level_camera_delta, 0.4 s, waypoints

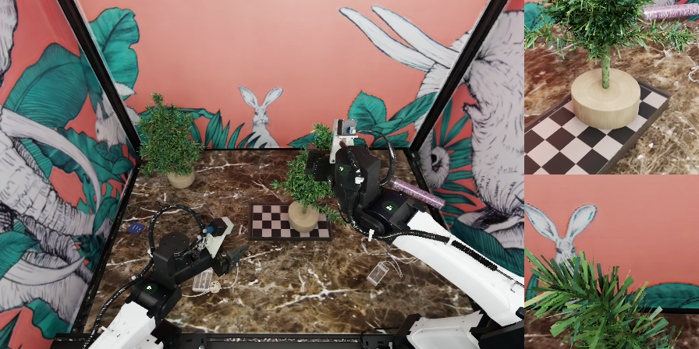R 153 484 482, -7 20 98, 100 6 6, 80. L -63 668 337, 76 25 60, 62 -1 -79, 61. Camera 880, 0 77 64, 100 0 0

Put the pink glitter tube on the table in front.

R506504440494501493501 L500500500500500500499
